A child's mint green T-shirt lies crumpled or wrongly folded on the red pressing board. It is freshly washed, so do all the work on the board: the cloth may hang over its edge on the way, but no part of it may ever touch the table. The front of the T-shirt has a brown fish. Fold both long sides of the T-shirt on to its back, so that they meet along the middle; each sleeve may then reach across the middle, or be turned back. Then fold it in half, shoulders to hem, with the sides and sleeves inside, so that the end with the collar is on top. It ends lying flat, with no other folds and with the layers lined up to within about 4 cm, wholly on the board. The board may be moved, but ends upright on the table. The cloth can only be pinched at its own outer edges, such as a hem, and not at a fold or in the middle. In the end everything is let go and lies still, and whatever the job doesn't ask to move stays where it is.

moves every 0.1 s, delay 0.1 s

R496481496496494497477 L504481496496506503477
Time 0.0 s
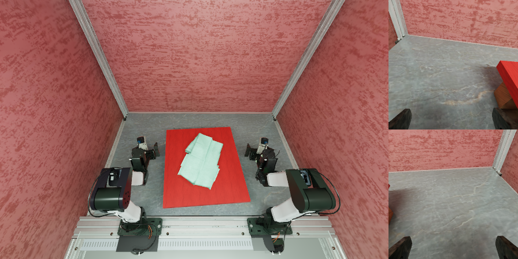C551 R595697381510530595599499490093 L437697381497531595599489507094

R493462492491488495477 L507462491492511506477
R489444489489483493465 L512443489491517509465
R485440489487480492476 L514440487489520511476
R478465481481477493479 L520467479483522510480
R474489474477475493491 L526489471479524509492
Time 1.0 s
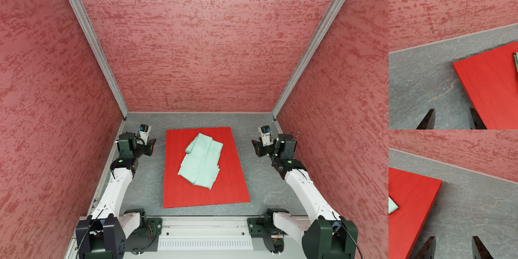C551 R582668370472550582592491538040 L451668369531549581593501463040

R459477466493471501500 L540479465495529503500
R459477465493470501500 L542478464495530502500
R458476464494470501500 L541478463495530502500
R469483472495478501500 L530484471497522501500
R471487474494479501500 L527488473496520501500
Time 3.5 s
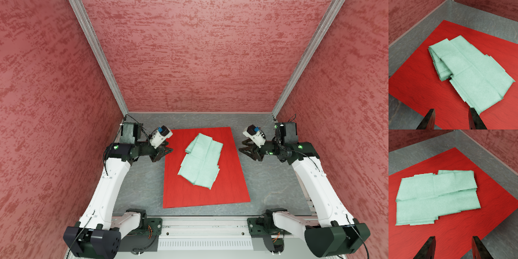C551 R556652349429558540550500587040 L476652347570558542552499415040

hold
hold
hold
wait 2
R488505493499498498500
R476509485497495496500
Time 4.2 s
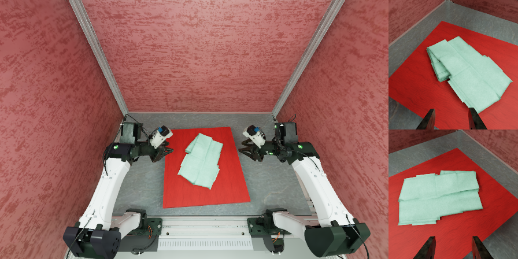C551 R555652348428558539548501588040 L476652347570558541551498414040

R471513482496494494500
R473517483496497493494
R475521484496499492494
R476523485496500492500
R478526487496500492500
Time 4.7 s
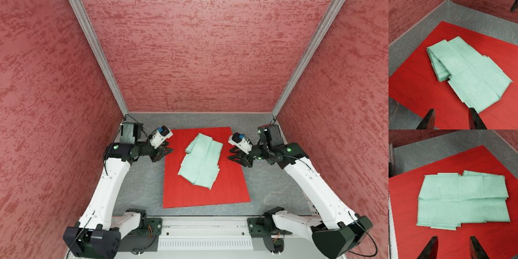C551 R539656338427564523533503594034 L476652347570558541551498414040

R478528489497501492500
R478529491498501492500
R477533492498502492500
R477534493499502493500
R478533494500503493500
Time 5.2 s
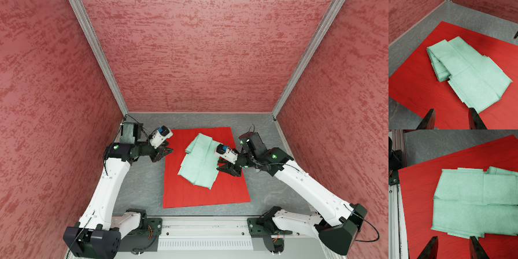C551 R528665329431571514524504597034 L476652347570558541551498414040

R478533495501503494500
R478532496502503495500
R479532498502504496500
R486524502503505497500
R489520504503505498500
